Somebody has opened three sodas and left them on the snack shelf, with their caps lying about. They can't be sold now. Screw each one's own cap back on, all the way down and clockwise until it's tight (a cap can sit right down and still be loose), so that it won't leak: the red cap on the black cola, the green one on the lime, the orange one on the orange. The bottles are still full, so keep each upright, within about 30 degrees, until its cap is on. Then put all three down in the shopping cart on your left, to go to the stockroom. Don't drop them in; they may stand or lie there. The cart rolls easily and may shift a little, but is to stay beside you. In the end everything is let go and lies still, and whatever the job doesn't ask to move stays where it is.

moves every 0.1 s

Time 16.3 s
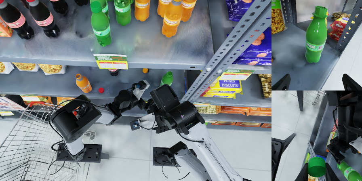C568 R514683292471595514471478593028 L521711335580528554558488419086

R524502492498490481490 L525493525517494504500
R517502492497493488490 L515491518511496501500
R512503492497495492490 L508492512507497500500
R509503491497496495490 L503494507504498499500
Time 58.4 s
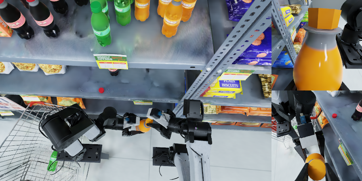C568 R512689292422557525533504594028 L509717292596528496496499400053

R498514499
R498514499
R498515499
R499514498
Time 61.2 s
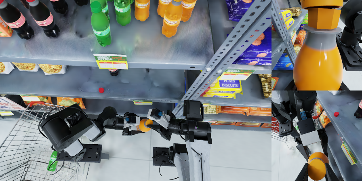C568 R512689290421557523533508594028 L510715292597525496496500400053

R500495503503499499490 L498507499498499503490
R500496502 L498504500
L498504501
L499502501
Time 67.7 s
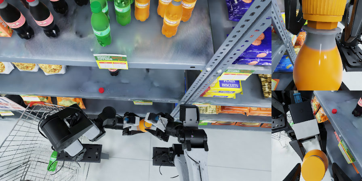C568 R512696290425559528535500594053 L510714292597524496495502400053

R498493500 L497511501496498505490
R502498500505492491500 L497511501496498505490
R507502499509484481500 L497510500497498504490
R509502500511476472500 L498506501498498503490
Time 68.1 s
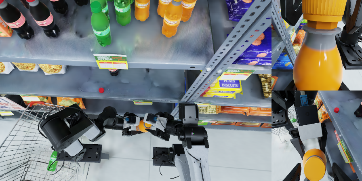C568 R512695290428565524526494596053 L509716292596526495495500400053

R510503500512472468500 L499504502
R510502500513469466500 L499503501
R512501501514467465500
R511500501515467465500
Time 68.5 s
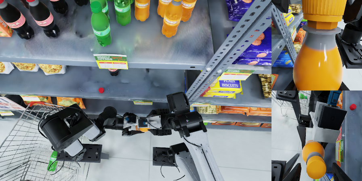C568 R512694291446583510488481597053 L509717292596528497497499400053

R511499502515468466500
R509499501513472470500
R509498502512475473500
R507498502510480479500
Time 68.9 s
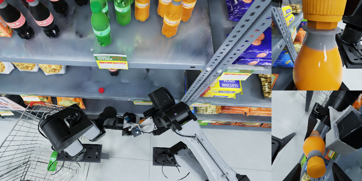C568 R512694291466594506456479587053 L509717292596528497497499400053

R505497501508484484500
R505498502505491489500
R505497501504496494500
R505498501503499496500
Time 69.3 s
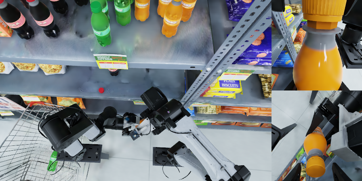C568 R513694291478597506442482580053 L509717292596528497497499400053

R504498500502499497500
R503498500
R502497500
R501497500
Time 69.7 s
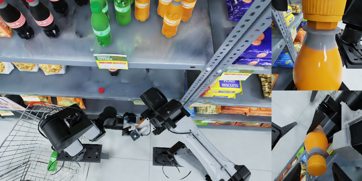C568 R513694291480598507442482579053 L509717292596528497497499400053

R501498500
hold
hold
hold
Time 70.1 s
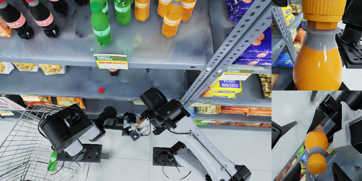C568 R513694291481598507441482579053 L509717292596528497497499400053

R498499499500500501485
R496499497500500501485
R496500498500500501469
R497500499500501501477
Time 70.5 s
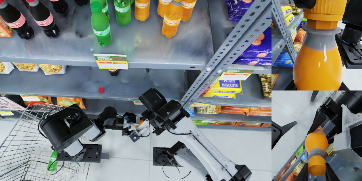C568 R513694290480598507440482578028 L509717292596528497497499400053

R499500500500502501487
R499500501500502501489
R499500500500502501489
R499500501500502500489
R498507501
R497514502
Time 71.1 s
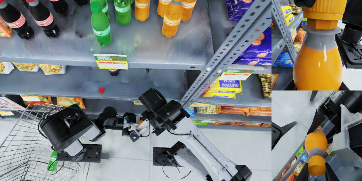C568 R513694290480598508441482579028 L509717292596528497497499400053

R498514501498507501490
R499512501496514501490
R499508501493531502490 L502495501
R500508500489546503490 L503494501502500497490
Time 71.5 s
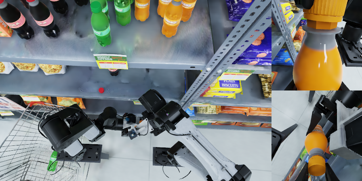C568 R512695290480598508455484588028 L508718292595530497498497400053

R500508500486558504490 L503494501502501497490
R499508500485564504490 L502494501502500498490
R499508500484568505490 L502495501
R499508500483569505490 L502495501
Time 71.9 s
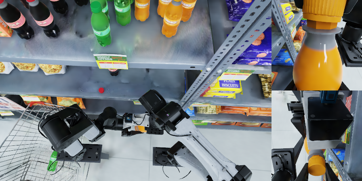C568 R512695290480598508504492600028 L508718292595530497498497400053

R499508500483570505490 L502495501
R500508500483570504490 L502497501
R500508500483570504490 L501498500
R501508501483570504490
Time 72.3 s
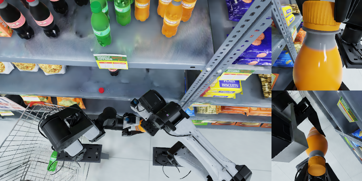C568 R512695290479598508565508575028 L509717292596528497498499400053

R500508501483571504490
R500508501483571504490
R501507501483572504490
R500507502484572504490
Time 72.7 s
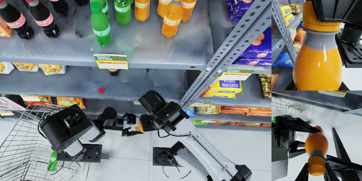C568 R511695290479598506597520510028 L509717291596529496496500400053

R499507503484573504490 L500499502
R499507504484573504490 L500499503
R500506504484575504490 L500499504
R500500500500500500490 L501498509501496499490
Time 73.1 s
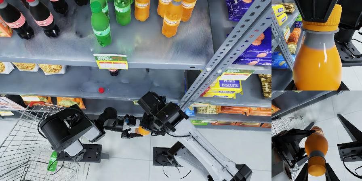C568 R512695288479598503590520462028 L509717288595528489490496401053

R500500500500500500490 L501498512503494499490
R500500500501495500490 L501499513503494500490
R499502498 L500501507500497500490
R499503497 L500502505
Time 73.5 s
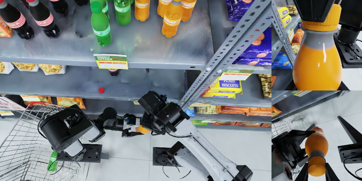C568 R512694289480598506591521464028 L509716290596527494494499400053

R499503497 L500502504
R499503497 L500502504
R499503496 L500502503
R499503496 L500502503
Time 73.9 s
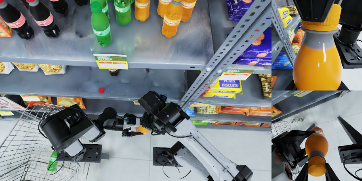C568 R512694290480598507591521464028 L509716290596527494494500400053

R499503496 L500502503
R499503496497501500490 L500502502
R499503496497501500490 L499502502
R499503495497500500490 L499502502
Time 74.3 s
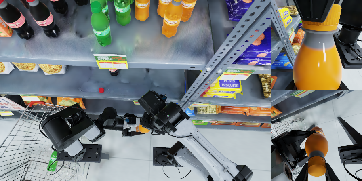C568 R512694290480598507591521464028 L509716291596527494494500400053

R499503495497500500490 L499501501
R500503495497501500490 L500502501
R500503495497501500490
R500503495497500500516
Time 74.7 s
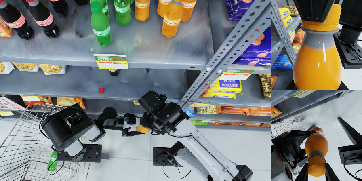C568 R512694290480598508591521464030 L509716291596527494494500400053

R499503495496500500516
R500503494496500500512
R502503498 L497507488500504503490
R502502501 L495512479499507504490
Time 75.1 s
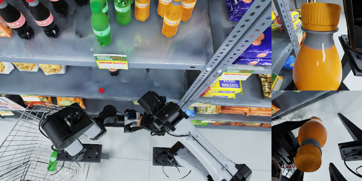C568 R511695288479598503590521463043 L511713297597524503503500400053

R502501503 L494512480498507504490
R505490502503498499500 L489526479495507512490
R508481501504496499500 L485538481491507518490
R504474505506493500500 L475541485489505522490
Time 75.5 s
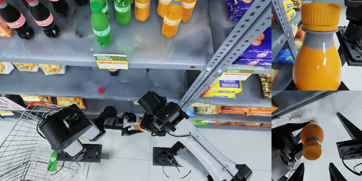C568 R512695287480598501591519463043 L508719293595532498500497400053

R499470512509492502500 L468539489488503523490
R492479519510490501500 L456532496488499523490
R488488523510489500500 L449526501487496522490
R481497527511488500500 L440522501486493522490
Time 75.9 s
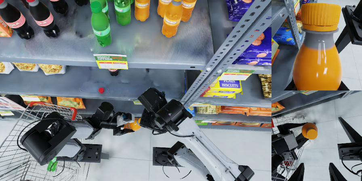C568 R510688290478597506594523473043 L494728296585553501508489401053

R475501531512487501500 L436520497485492522490
R467507536513484501500 L430517493484490522490
R462510539514483502500 L426515490483488522490
R458515540515482501511 L420512491483484522490
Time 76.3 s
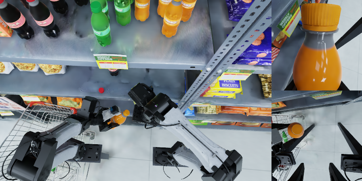C568 R504693296480598507597521485043 L476731302573567512527487405053

R456518540515482501511 L417510490483482522490
R456520539515481500507 L414509489483481521490
R456521538514482500500 L414508487482481520490
R457519537514482500500 L414509485482481518490
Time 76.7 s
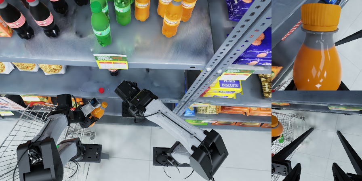C568 R491703305481598510598518506053 L442733310547584527562491422053

R457515537515482501500 L416511484483481517490
R458509538515483502500 L417515482484482515490
R458504540516483503500 L418518482485482513490
R460501540515485504500 L418524481486483512490
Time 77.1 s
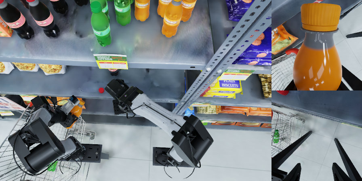C568 R481710313481597514596515523053 L413738309523593527582497442053

R461501539515485503500 L418529483488484512490
R463499537515486503500 L421536483490485511490
R464499536515486503500 L423542482491486511490
R465498535514487503500 L428549482492486510490
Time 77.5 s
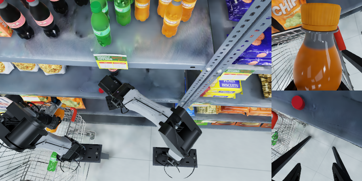C568 R474713320479596519593514535053 L389748307508597523591503458053

R466498535514488503500 L431553482493487510490
R466499534514488503500 L435558482494487511490
R467499533514488503500 L437560481495488512490
R468499532514488503500 L442564479496488512490
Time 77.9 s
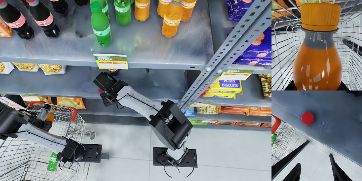C568 R466716328476594524588510547053 L365769303492598519595513473053

R467499532514489503500 L446567479496488512490
R468499532513489502500 L454569478497488511490
R467500532513489502500 L461569478497488511490
R469501530513490502500 L472566479497489509490
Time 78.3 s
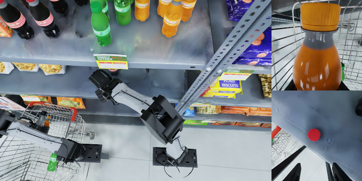C568 R459718335473592529583507556053 L350792298478596516595525484053

R472503528512491502500 L481564480497490507490
R476504525511492502500 L492557484498492504490
R477505523510492502500 L500551487498493501490
R483506518509493501500 L506542489498495499490
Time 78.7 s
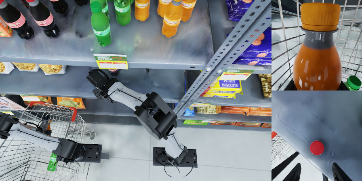C568 R454722338472591531578503562053 L346809295470594514594532489053

R487507515508495501500 L508537491498496497490
R490503513507497501500 L509525491498496496490
R491500511506498502500 L510516491497496496490
R493500509505498501500 L512510490497497495490
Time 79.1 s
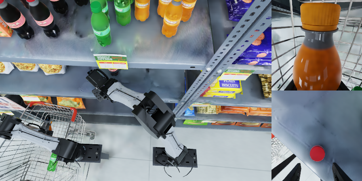C568 R453723340471590533576501565053 L345815295469594514594533490053

R494501509504499501500 L512509490497497495490
R494501508504499501500 L513509491497497495490
R494501508503499501500 L514509490497497495490
R495501507503499501500 L514509491497497495490
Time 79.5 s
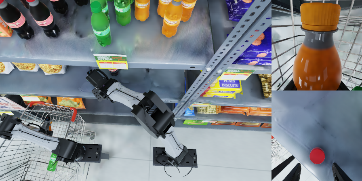C568 R453724341470589534576500565053 L344815295468594514594533491053

R496499505 L513508492498498495490
R497496505 L510505495499499496490
R498496503 L505502497
R498497502 L502500499
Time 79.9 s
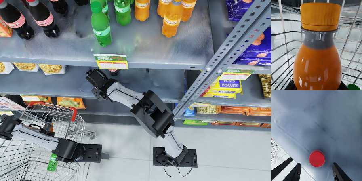C568 R452724342470589535575499566053 L347817293472595511595529492053

R499497502
R499498501
hold
hold
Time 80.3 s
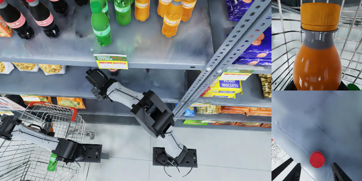C568 R451724342469588536575499566053 L347817293472595511595529492053

hold
R499501502 L500504501
R497503503500500501500 L500508501
R497506504 L500514501
R497510504 L500517501
R498512502 L500516501
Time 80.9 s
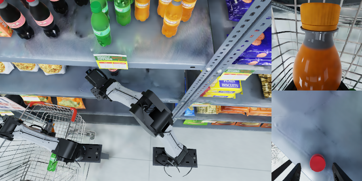C568 R450725343469588536575499566053 L348821292473596511596528492053

R498512501 L498512502
R499509500 L497509502
R501509499 L495507502
R502509498 L496506502
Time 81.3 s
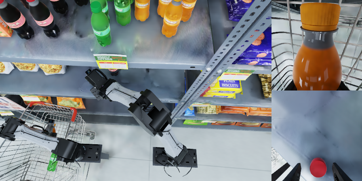C568 R449726344468587537575500566053 L348824292473596511596528492053

R504510497 L497506502
R505511496 L497504502
R506511495 L497502502
R506511495 L497501502
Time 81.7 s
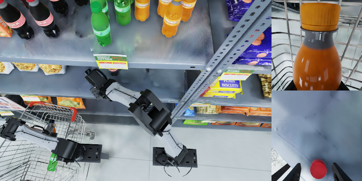C568 R449726344467587538575500566054 L348826292473596511596528492053

R506511495 L497501502
R505509496 L497501502
R503506498 L497500502
R502502499 L498500502
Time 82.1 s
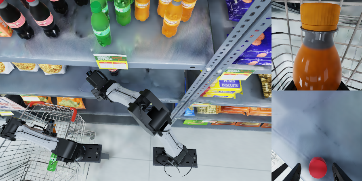C568 R450729343469588536575499566054 L348826293473596511596528492053

L498500502
L498500502
hold
hold
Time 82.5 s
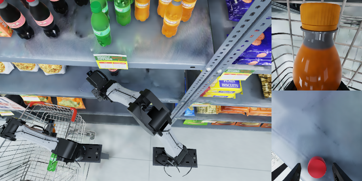C568 R451729343469588536575499566054 L347826293472595511595529492053

hold
hold
R499499500500500500462 L501500501500500500517
R499499500500500500462 L501500500500500500517
R499499500500500500479 L501500500500500500513
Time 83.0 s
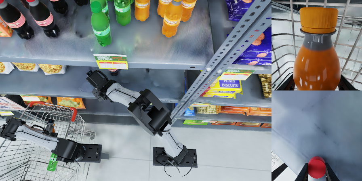C568 R451729343469588536575499566028 L346825293470595512595531492068

R499499500500500500489 L504501499
R499499500500500500489 L505501499
R499499500500500500489 L505501499
R500494500501500500490 L509493498499501497500
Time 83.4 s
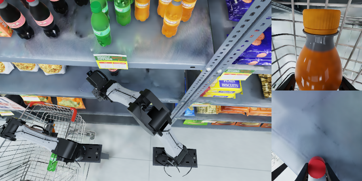C568 R451729343469588536575499566028 L346825293470595512595531492068

R500490500502501501490 L513485497499501496500
R501485499 L516473497500501494500
R502481498503501502490 L513463499501501493500
R503477495503501502490 L512451504503501491500
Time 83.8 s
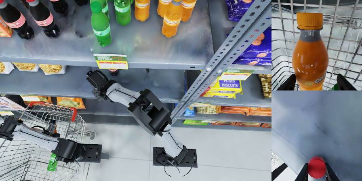C568 R451729343469588536575499566028 L355819291479597511597522492068

R505474492504501502490 L513444507504501489500
R506474490504501502490 L516434511506502488500
R508477487504501502490 L521428515507502487500
R509480486503501501490 L530424518508503485500
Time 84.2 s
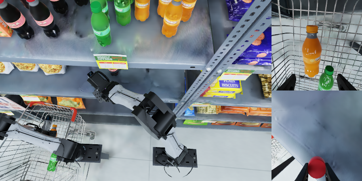C568 R453725340469587537575499566028 L359799294488598516599514491068

R510481486503501501490 L536423520509503484500
R511480487503501502490 L542423523510502484518
R512481485503500502490 L548423524511502484518
R514480485503500502490 L553425524512502485510
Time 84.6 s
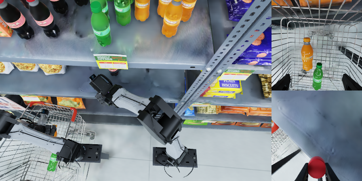C568 R457723335469588537574498567028 L368774300498596526599505488086

R513480485503499502490 L556427525512501485500
R515480485502498502490 L559431527513501486500
R517480484502497501490 L560433528515501486500
R521480481501495501490 L563437530516502487500
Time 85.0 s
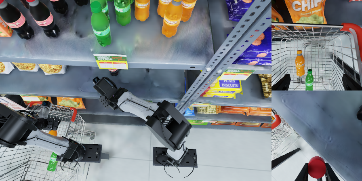C568 R462719331468587537574498568028 L381754308506592538599500484086

R525481479500494500490 L563439532518502487500
R531480477498492500490 L564442537520503488500
R535480475497491500490 L563443539522504488500
R544478472496490500490 L563444543525507489500
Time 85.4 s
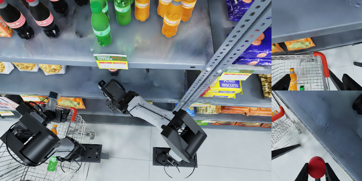C568 R470714324466588534569499572028 L399735319515583554597498477086

R549478468495488501490 L561444546527510489500
R555475464494486502490 L561448550528513488500
R558473462494484503490 L559450553529516488500
R559472459495484504490 L556454553528518488500
